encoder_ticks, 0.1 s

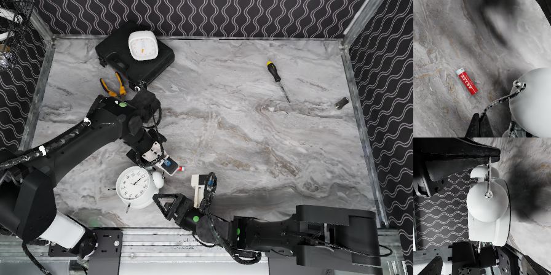R joints 83 93 22 56 21 96, 102 78 120, 45 86 -25, -12 -22 -97, 81. L joints -30 98 68 -61 24 101, 222 98 93, -22 -34 -91, -77 63 -5, 5. Camera 0 -28 852, 37 -1 -93, 0 -100 1
2995,3109,2294,2680,2286,3135,81,1706,3167,2826,1351,2321,3192,5

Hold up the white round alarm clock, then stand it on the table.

2987,3115,2302,2669,2278,3132,82,1704,3167,2837,1337,2322,3187,0
